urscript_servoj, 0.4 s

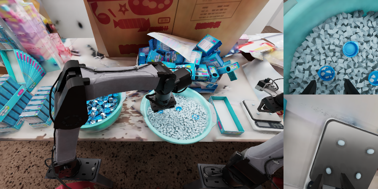R joints -47 103 75 -51 -11 -61, 278 -554 69, 27 1 -96, 25 -97 6, 28. L joints -60 118 103 -63 -11 -75, 248 -59 100, 26 -6 -96, 24 -96 13, 44. Camera -85 0 562, 67 6 -74, 5 -100 -4
servoj([-0.8235, 1.7955, 1.3053, -0.8893, -0.1953, -1.0692]) # right
rq_move(177) # right
servoj([-1.0543, 2.0542, 1.7920, -1.1066, -0.1842, -1.3004]) # left
rq_move(132) # left

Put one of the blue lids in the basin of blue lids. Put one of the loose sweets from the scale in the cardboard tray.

servoj([-0.8300, 1.8032, 1.2903, -0.8829, -0.2134, -1.0816]) # right
rq_move(179) # right
servoj([-1.0596, 2.0719, 1.7875, -1.1023, -0.2151, -1.3186]) # left
rq_move(134) # left
